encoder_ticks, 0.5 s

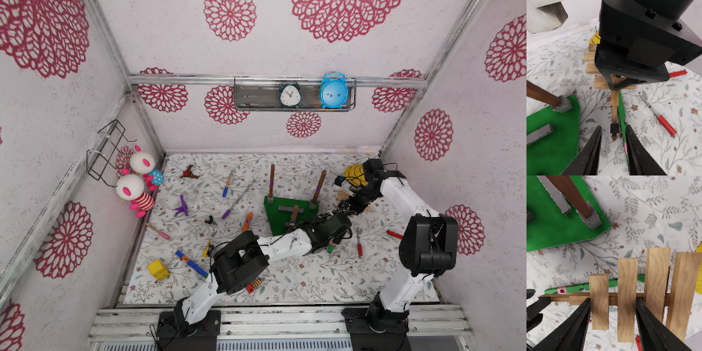R joints -2 107 83 -58 -13 -48, 382 -283 101, 18 21 -96, 74 -67 -1, 57. L joints -64 127 95 -7 -17 -17, 309 -212 105, 60 -53 -60, -66 -75 1, 33. Camera -93 83 909, 62 -3 -79, -2 -100 2
2025,3262,2997,1392,1899,1501,57,1318,3498,3127,1970,1850,1856,33

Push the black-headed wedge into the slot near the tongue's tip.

2025,3262,2997,1392,1899,1501,16,1318,3502,3129,1968,1858,1864,32
